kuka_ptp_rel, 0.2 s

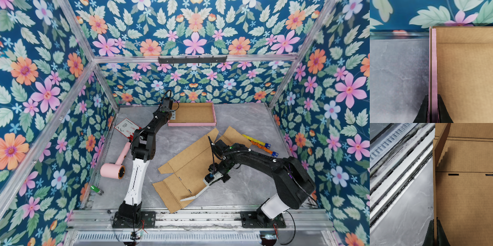R joints 35 92 56 -53 -40 -92, 151 -68 74, -40 51 -77, 79 62 0, 4. L joints -14 148 126 -24 -9 -10, 645 179 32, 68 0 -73, 1 -100 0, 10. Camera -107 50 910, 61 1 -79, 0 -100 -2

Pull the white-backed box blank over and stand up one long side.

R: PTP_REL {A1 0.02, A2 0.35, A3 -0.50, A4 0.93, A5 0.08, A6 0.06}
R: GRIP(0.0)
L: PTP_REL {A1 0.00, A2 0.18, A3 -0.49, A4 0.64, A5 -0.03, A6 0.00}
L: GRIP(0.0)
